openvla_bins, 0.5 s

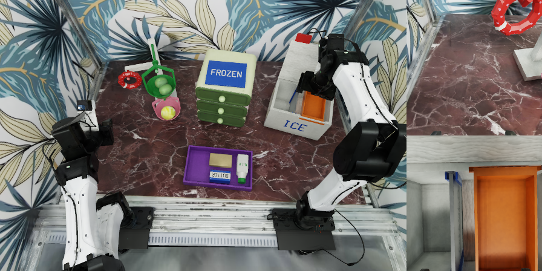R 383 -153 807, 16 12 98, 94 29 -19, 65. L -333 -41 754, -6 -53 84, 100 -6 3, 44. Camera 844, -2 -48 -88

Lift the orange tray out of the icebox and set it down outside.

128 129 128 128 129 128 189 128 128 128 128 128 128 130
